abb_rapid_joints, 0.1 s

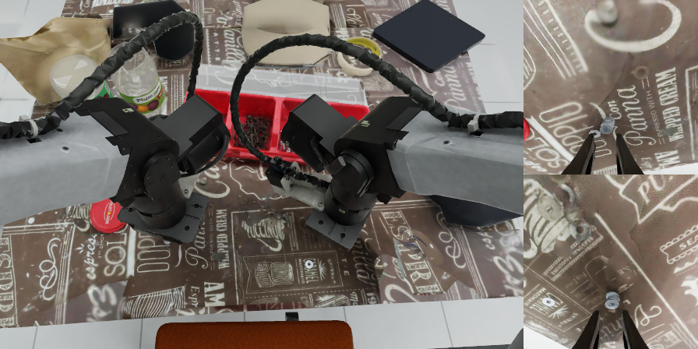R joints 40 100 58 -50 0 -14, 214 -128 28, -2 -1 -100, 82 -58 -1, 21. L joints -43 103 63 -51 0 -23, 218 107 29, -2 2 -100, -35 -94 -1, 22. Camera 54 0 559, 43 -4 -90, -5 -100 2
T_ROB_R: MoveAbsJ [40.3,99.5,57.9,-49.8,0.0,-14.4], vmax, fine, tool0;
T_ROB_R: g_MoveTo 21.2;
T_ROB_L: MoveAbsJ [-42.8,102.7,62.5,-51.1,-0.2,-22.8], vmax, fine, tool0;
T_ROB_L: g_MoveTo 21.8;

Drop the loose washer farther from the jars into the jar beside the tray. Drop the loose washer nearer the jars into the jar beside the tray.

T_ROB_R: MoveAbsJ [46.4,96.3,57.0,-50.8,-0.1,-8.7], vmax, fine, tool0;
T_ROB_R: g_MoveTo 24.5;
T_ROB_L: MoveAbsJ [-42.1,98.6,60.2,-51.5,-0.6,-12.5], vmax, fine, tool0;
T_ROB_L: g_MoveTo 27.6;
